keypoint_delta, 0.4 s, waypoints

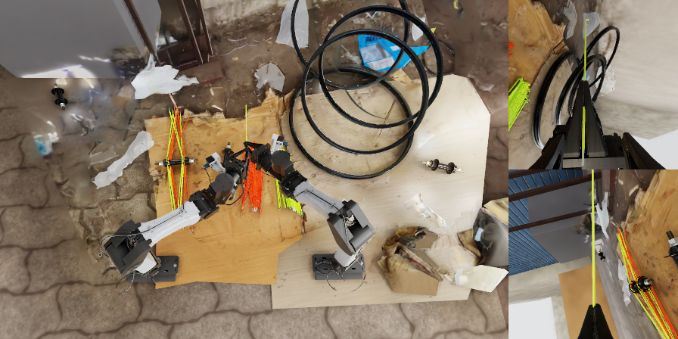R -9 960 414, -70 20 69, 1 96 -27, 2. L -11 933 356, 47 22 85, -2 -96 26, 57. Camera 1170, 2 95 31, 100 -2 0

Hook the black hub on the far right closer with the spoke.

R500500500499504498499496500 L500508499499503503494511499
